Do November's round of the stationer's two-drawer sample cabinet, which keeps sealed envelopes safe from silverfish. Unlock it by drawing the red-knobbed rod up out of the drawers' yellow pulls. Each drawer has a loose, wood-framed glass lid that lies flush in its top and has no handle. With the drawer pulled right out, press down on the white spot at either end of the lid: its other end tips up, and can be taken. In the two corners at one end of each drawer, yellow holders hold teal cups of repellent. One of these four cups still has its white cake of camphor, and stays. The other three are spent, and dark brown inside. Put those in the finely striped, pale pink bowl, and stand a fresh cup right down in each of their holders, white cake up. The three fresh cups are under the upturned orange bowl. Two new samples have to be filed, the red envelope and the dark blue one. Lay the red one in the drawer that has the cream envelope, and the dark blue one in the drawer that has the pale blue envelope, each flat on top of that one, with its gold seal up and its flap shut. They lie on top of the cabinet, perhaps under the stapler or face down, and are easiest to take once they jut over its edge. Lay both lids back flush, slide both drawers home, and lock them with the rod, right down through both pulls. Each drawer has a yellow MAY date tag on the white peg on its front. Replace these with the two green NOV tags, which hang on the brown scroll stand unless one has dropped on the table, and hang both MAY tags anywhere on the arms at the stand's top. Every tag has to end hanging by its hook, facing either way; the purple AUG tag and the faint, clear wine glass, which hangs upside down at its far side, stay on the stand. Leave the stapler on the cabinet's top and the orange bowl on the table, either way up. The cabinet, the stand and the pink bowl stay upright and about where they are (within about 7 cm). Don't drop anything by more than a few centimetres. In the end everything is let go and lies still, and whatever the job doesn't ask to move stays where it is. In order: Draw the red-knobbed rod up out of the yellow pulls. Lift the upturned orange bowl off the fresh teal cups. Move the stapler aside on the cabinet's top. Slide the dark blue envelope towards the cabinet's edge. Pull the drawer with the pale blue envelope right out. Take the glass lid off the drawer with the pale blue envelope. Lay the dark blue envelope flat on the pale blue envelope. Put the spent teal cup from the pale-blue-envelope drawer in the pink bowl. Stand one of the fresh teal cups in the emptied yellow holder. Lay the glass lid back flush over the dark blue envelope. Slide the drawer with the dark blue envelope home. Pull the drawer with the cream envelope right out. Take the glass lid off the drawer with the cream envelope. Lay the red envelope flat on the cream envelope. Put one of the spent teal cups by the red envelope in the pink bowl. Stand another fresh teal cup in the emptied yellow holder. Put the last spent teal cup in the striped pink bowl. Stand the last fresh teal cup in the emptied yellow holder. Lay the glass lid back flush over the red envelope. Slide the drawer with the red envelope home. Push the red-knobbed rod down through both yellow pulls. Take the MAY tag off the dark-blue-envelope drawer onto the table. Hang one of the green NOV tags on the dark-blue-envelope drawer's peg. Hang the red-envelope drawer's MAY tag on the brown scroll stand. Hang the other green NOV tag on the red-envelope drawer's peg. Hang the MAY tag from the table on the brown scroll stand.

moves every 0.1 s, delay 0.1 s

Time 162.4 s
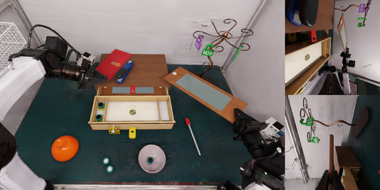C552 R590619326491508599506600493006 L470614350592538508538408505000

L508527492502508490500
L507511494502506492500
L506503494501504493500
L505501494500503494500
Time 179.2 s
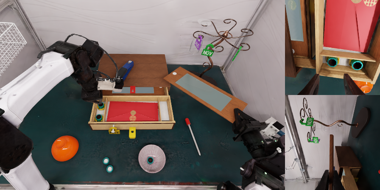C552 R590619326491508599506600493006 L460630344510599512507512401040

L491502503502503506500
L492502502501502505500
L492502502501501505500
L493502501500501504500
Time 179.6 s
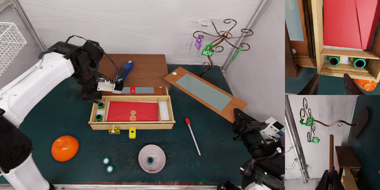C552 R590619326491508599506600493006 L459630344508599514504513401040

L495502500500500503500
L497502499
L498502499
hold
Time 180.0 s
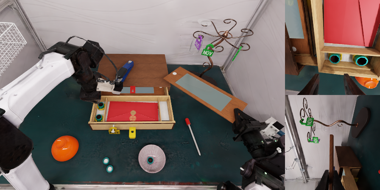C552 R590619326491508599506600493006 L458631345505599514503514401040

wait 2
L502507499497500501500
L503513499495500501500
L503522500493499502500
L503530501490499503500
L503533500489500504500
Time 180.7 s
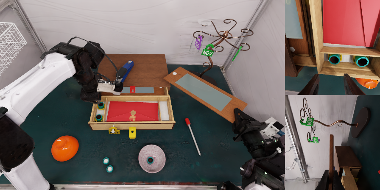C552 R590619326491508599506600493006 L458634345504599511502511401040

L503531500490500503500
L502524499492499503500
L502519499493499502500
L502514498495499502500
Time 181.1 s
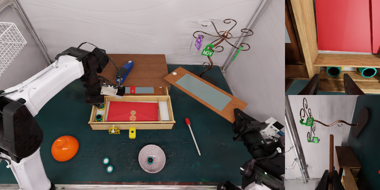C552 R590619326491508599506600493006 L458641345501600504502504400040

L502511498496499501500
L502507498497499501500
L501507498497499501500
L501507498497499501500
L501507498497499501500
L501506498497500501500
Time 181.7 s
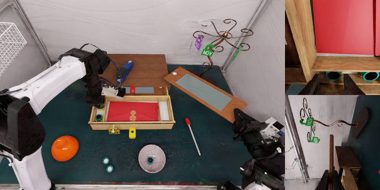C552 R590619326491508599506600493006 L458642345500600502502502400040

L501505499
hold
hold
L501498502
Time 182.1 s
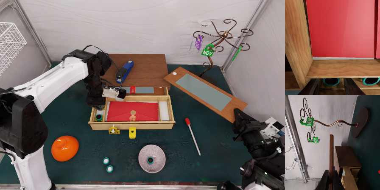C552 R590619326491508599506600493006 L458644345499600500502500400040

L501498502
L501498502
L501498502
L501498501
hold
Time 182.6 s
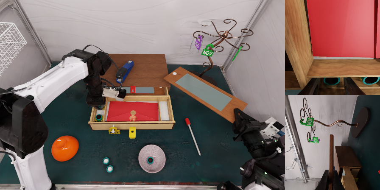C552 R590619326491508599506600493006 L458644345499600500502500400040

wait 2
L500499501500500499493
L500499501500500499493
L500500501500500499486
L500501500500500500486
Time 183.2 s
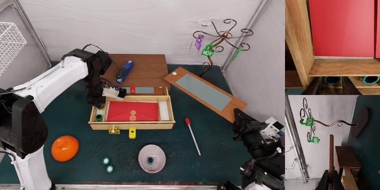C552 R590619326491508599506600493006 L459643345499600500502500400029

L500501499500500500486
L500501501500500500486
L500501501500500500493
L500501501500500500493
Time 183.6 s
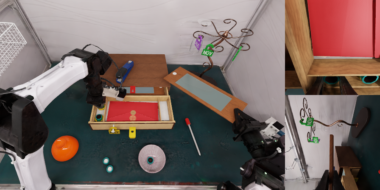C552 R590619326491508599506600493006 L459643345499600500502500400025

L500495501502500499493
L500489501504500498490
L499478497506499497490
L498466494509498496490
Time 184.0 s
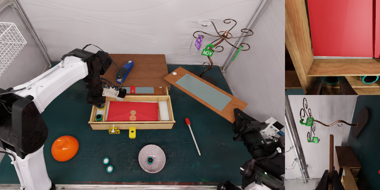C552 R590619326491508599506600493006 L459643345500600500502500400025

L506453486510496495490
L514445479509495495490
L536453465504496496490
L554463455500497497490
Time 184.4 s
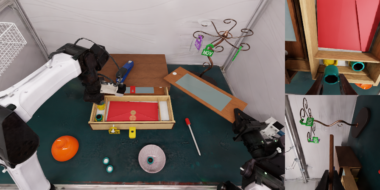C552 R590619326491508599506600493006 L463630341504599510505510401025

L563478445497497498490
L563488441496495499490
L561498443496494500490
L560504447497493500490
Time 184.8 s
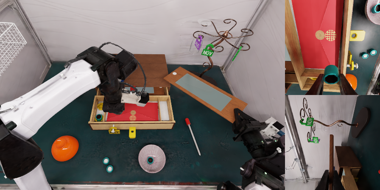C552 R590619326491508599506600493006 L487626323506600507500507400025

L561515451497493501490
L561525453497493501490
L559535457497494502490
L558540460499495501490
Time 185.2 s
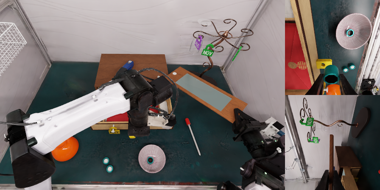C552 R590619326491508599506600493006 L507634305503600502499502400025

L547541470499495501490
L536542476500496501490
L522531486500496501490
L512523492500496501490
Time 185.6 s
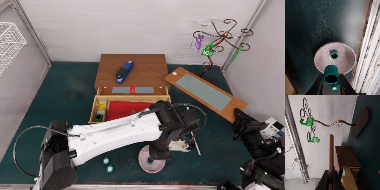C552 R590619326491508599506600493006 L520648294500600500499500400025

L504514497500497501490
L500508499
L498506500
L497505500
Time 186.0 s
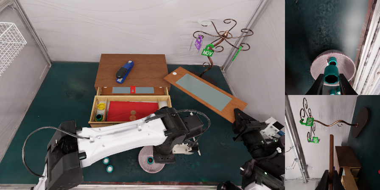C552 R590619326491508599506600493006 L522650294501600501501501400025

L496505499
L496505499
L496504499
L497502500
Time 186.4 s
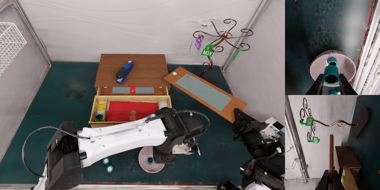C552 R590619326491508599506600493006 L522651294500600501501501400025

L498501500
hold
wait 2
L501510501501500499490
L504519502
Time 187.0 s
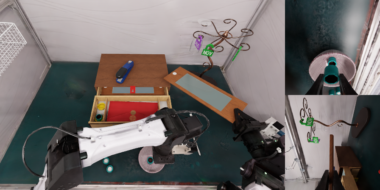C552 R590619326491508599506600493006 L521652294499600500502500400025

L503524502
L505522503
L504518502
L505514502501500498490
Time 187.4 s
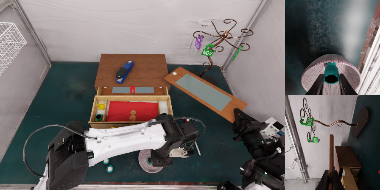C552 R590619326491508599506600493006 L520661293497600499502500400025

L506506502501500498514
L506501503501500498514
L504499502501500498511
L504498502
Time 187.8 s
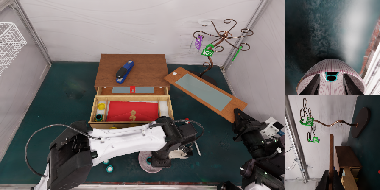C552 R590619326491508599506600493006 L521662293498600500502500400038

L503499501
L502499501
L501489501500502499500
L499480500500505500500
